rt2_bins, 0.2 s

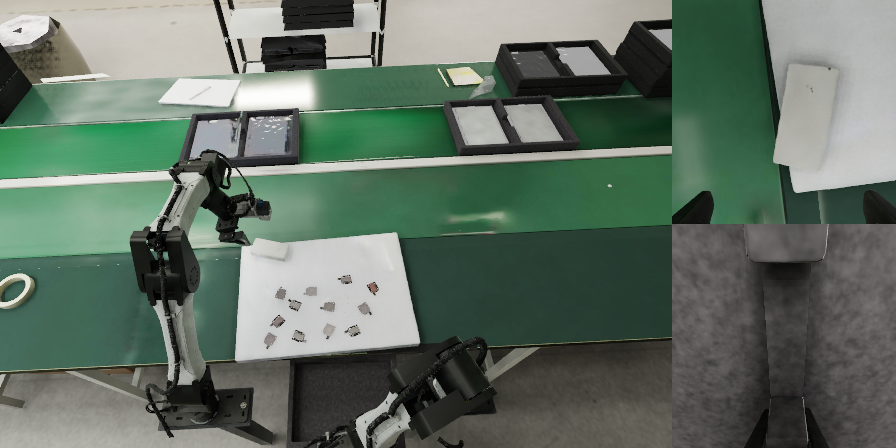R -84 -94 -65, 3 -6 -100, 100 -3 3, 18. L 431 197 115, 0 -39 -92, -99 11 -5, 90. Camera -149 -43 958, 57 0 -82, -4 -100 -3

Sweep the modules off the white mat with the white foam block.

0 137 122 128 128 128 128 255 131 125 119 128 129 118 13
